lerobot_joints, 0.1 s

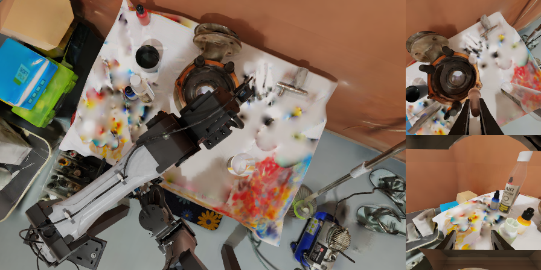R joints 61 127 44 74 10 1, 274 167 71, 63 77 -14, 77 -63 1, 58. L joints -32 121 119 -60 -3 1, 444 -7 200, 45 -21 -87, -52 -85 -7, 16. Camera 314 -15 972, 9 3 -100, 35 -94 1
{"right_j1.pos": 60.5, "right_j2.pos": 126.6, "right_j3.pos": 44.2, "right_j4.pos": 73.9, "right_j5.pos": 9.7, "right_j6.pos": 1.1, "right_grip.pos": 63, "left_j1.pos": -32.1, "left_j2.pos": 120.6, "left_j3.pos": 119.4, "left_j4.pos": -59.6, "left_j5.pos": -3.5, "left_j6.pos": 1.3, "left_grip.pos": 17}

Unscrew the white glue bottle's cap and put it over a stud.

{"right_j1.pos": 60.5, "right_j2.pos": 126.6, "right_j3.pos": 44.2, "right_j4.pos": 73.9, "right_j5.pos": 9.7, "right_j6.pos": 1.1, "right_grip.pos": 64, "left_j1.pos": -32.1, "left_j2.pos": 120.5, "left_j3.pos": 119.0, "left_j4.pos": -59.5, "left_j5.pos": -3.5, "left_j6.pos": 1.2, "left_grip.pos": 11}
